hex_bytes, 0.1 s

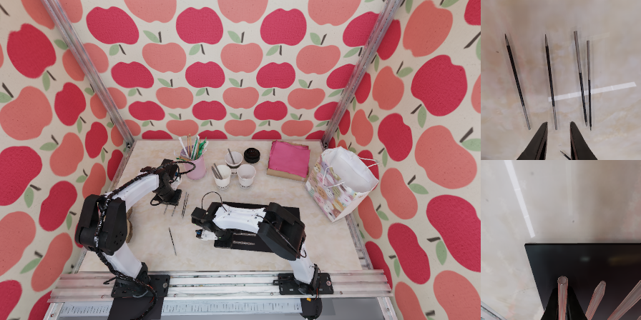R -37 872 268, 19 98 -2, 9 0 100, 7. L -288 842 423, 3 100 7, 98 -2 -18, 22. Camera 890, 1 78 63, 100 -1 0

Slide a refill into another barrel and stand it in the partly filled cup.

800800800800800800FFF7FC8057F97FB7F7802C52
